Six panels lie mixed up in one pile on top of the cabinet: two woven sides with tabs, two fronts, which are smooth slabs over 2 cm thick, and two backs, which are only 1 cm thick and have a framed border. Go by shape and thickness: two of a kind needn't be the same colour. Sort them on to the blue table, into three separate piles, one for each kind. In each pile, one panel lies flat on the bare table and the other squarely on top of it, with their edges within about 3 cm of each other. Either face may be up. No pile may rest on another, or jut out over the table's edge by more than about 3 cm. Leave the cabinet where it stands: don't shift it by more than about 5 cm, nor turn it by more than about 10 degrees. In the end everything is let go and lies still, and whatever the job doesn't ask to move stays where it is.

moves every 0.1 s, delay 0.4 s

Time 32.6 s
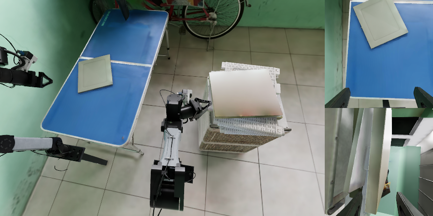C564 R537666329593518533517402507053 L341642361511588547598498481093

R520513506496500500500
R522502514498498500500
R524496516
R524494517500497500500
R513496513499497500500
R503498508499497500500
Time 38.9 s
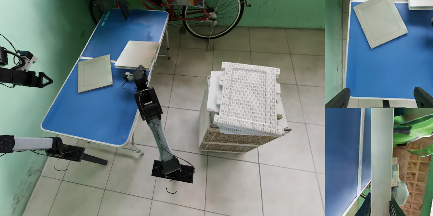C564 R444702425488513598497401513023 L341642361511588547598498481093

R492512504487498499515
R495513505482499499507
R497510506480499500516
R499506505481499500511
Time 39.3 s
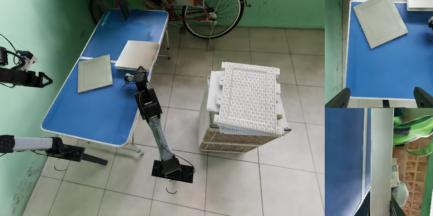C564 R443704427488513598497401512032 L341642361511588547598498481093

R499509503481499501516
R500519500479500500512
R500522498478500500516
R500527495478500499511
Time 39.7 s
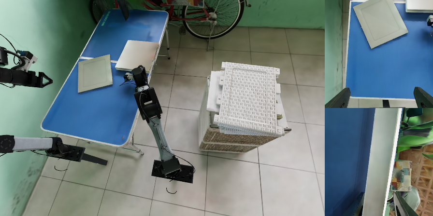C564 R442708429489536593493407535048 L341642361511588547598498481093

R497515496487500500505
R495504497496500501500
R495504498
R495505498
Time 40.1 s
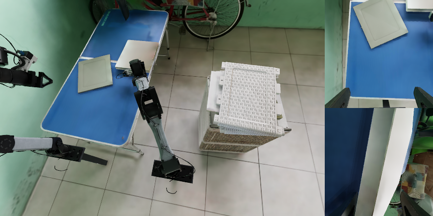C564 R443706429491557582490418556069 L341642361511588547598498481093

R497505498
R497505498
R497505498
R497505498
R498505499
R498505499
R498505499
R498505499
R498505499
R498505499
R498505499
R498505499
R497506486494499500500
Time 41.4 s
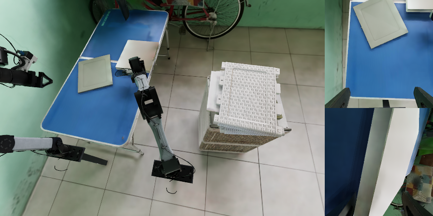C564 R443706429491558581491419557069 L341642361511588547598498481093

R496507474489498500500
R496503466486498500500
R496500463486498499500
R496480468491498500500
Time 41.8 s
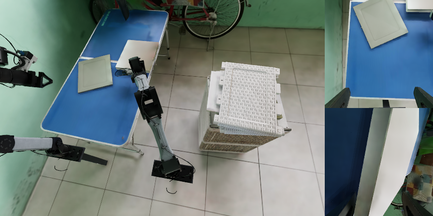C564 R443706428491560580492420559069 L341642361511588547598498481093

R497461474496498500500
R520454478504506501500
R542447482512513502500
R560449476515519501500
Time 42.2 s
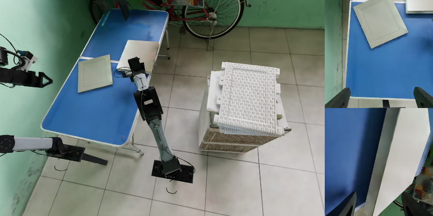C564 R444707418492571570490430570069 L341642361511588547598498481093

R573455470515524499500
R578463462514526498496
R577466457514527497500
R574468452514527497495
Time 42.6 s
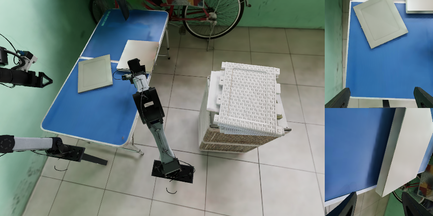C564 R450700409495569572496428569069 L341642361511588547598498481093

R573467450515527496500
R571467446515527495500
R570469444514527494500
R567470440513527494500
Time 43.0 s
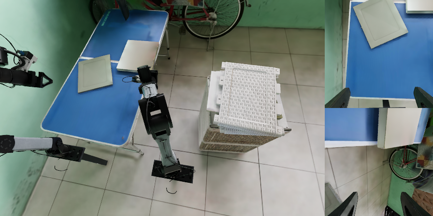C564 R473695394515561578511421560065 L341642361511588547598498481093

R565471438513527493500
R561472435513527493494
R558473433513527492494
R555476429512527491495
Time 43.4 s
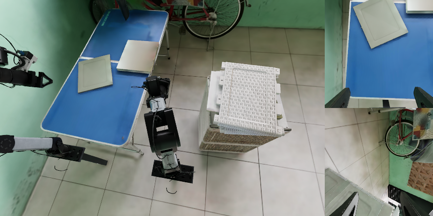C564 R493690376537551578520414547064 L341642361511588547598498481093

R553478426510527491500
R549479423509527490500
R546479422509526490500
R541480420509526489500
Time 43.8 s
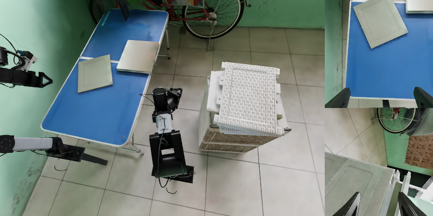C564 R511684352560540569524408532057 L341642361511588547598498481093

R538480419508526488500
R536483433507522489495
R535485447507519491495
R534496472500512493500
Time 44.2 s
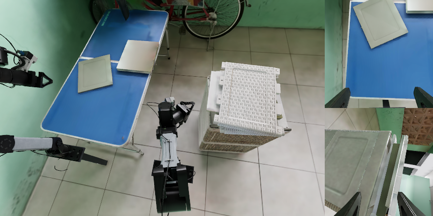C564 R523680327578529556522404520056 L341642361511588547598498481093

R532504492496506496500
R519503502495501497500
R506499505496497498500
R499495503499497498500
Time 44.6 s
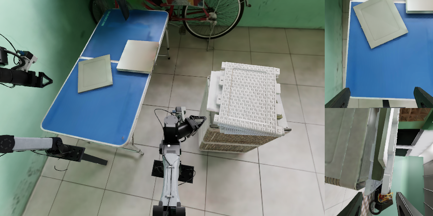C564 R534675312589519542518402505052 L341642361511588547598498481093

R500493500
R501493499
R501493498
R501493498
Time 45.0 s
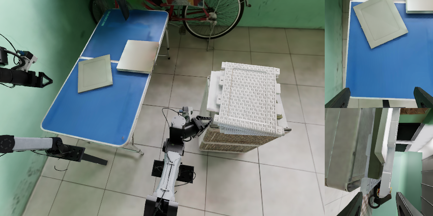C564 R538677314589520541518402510052 L341642361511588547598498481093

R501493498
R501493498
R501493498
R501494498
R501496499
R501497499
R501498499
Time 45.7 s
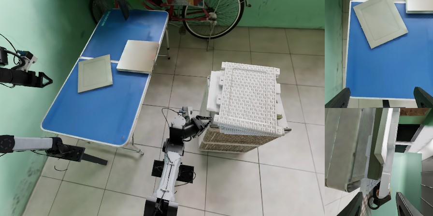C564 R538676314589520541517402510052 L341642361511588547598498481093

R501498499
R501498499
R501498499
R501498499
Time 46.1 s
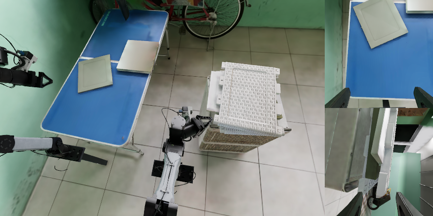C564 R538675314589519542516402510052 L341642361511588547598498481093

R501498499
R501499499
R501499499
R501499499
hold
R501500499
R509501497500497500500
R517504495499493501500
R518507496498487501500
R513512502495481503500
R507510507495478503500
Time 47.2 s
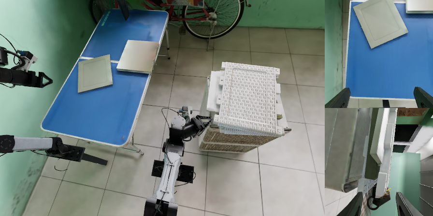C564 R539675313590518541516402508052 L341642361511588547598498481093

R504507509496476503500
R503503509497475503500
R503500509498475503500
R501496508499474502500
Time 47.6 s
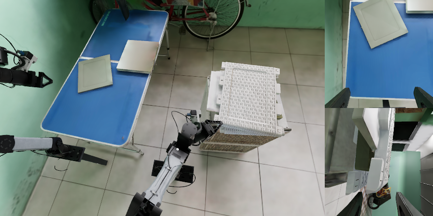C564 R550674307587519545517402510052 L341642361511588547598498481093

R499494506500474501500
R500493516500477500500
R501492527501479499500
R507492531501486499500
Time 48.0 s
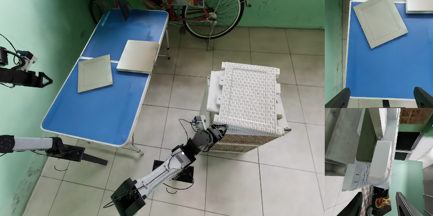C564 R554675303581523554518403514052 L341642361511588547598498481093

R511495527501492501500
R512497525501496501500
R513496523
R507498514
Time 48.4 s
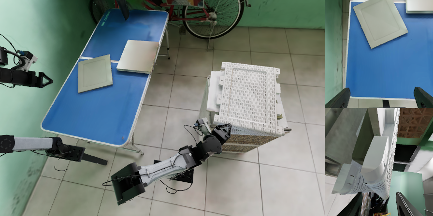C564 R557675307572522566515403516052 L341642361511588547598498481093

R502502504500500502500
R499501501501500502460
R499501502501499502460
R499501502501500502470
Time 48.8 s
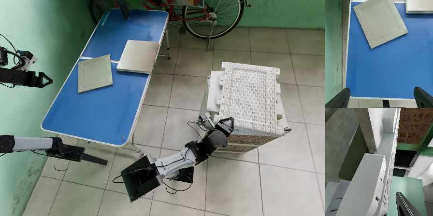C564 R561675313568524569516403518052 L341642361511588547598498481093

R496522500498500509480
R496524500497500509481
R496524500497500509481
R497524500497500509490
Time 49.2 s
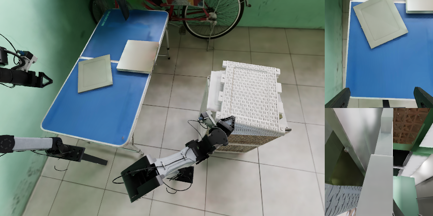C564 R562668314570515570507401514020 L341642361511588547598498481093

R498502500502500504490
R499479501507499498490
R499469501510499495490
R499467500512499495483
R498460499513500492483
R497457499513499491484
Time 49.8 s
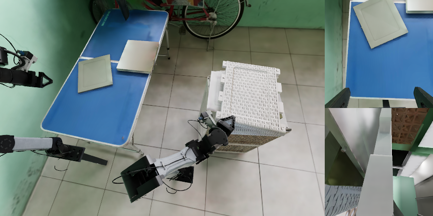C564 R561665314570512571505401511017 L341642361511588547598498481093

R496477500508499496490
R497500502503499502490
R497504502501499503490
R498503502
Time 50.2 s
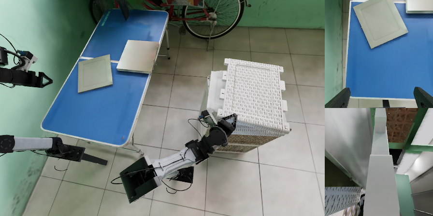C564 R562659314571503571500400504017 L341642361511588547598498481093

R498500501
R498497501
R498497502
R498497502
